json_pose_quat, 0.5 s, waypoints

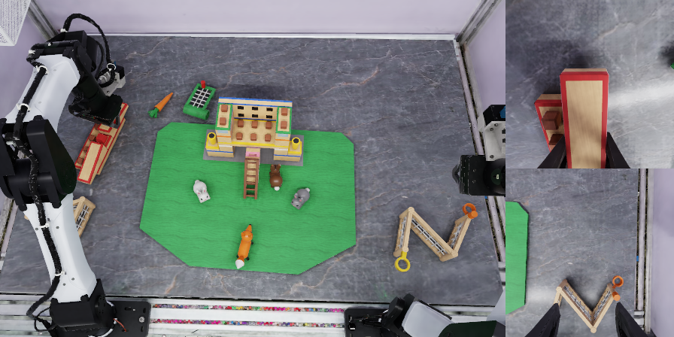R 267 -410 198, 41 0 -91, 0 -100 0, 52. L 450 353 36, -1 0 -100, -26 -97 0, 31. Camera -1 -28 863, 38 3 -93, 3 -100 -2
{"right": {"position": [0.267, -0.410, 0.198], "rotation": [0.000, -0.978, -0.003, -0.209], "gripper": 0.052}, "left": {"position": [0.450, 0.353, 0.036], "rotation": [0.000, 0.992, -0.130, -0.006], "gripper": 0.031}}

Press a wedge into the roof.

{"right": {"position": [0.268, -0.411, 0.198], "gripper": 0.053}, "left": {"position": [0.444, 0.352, 0.059], "rotation": [0.004, 0.991, -0.129, -0.019], "gripper": 0.053}}
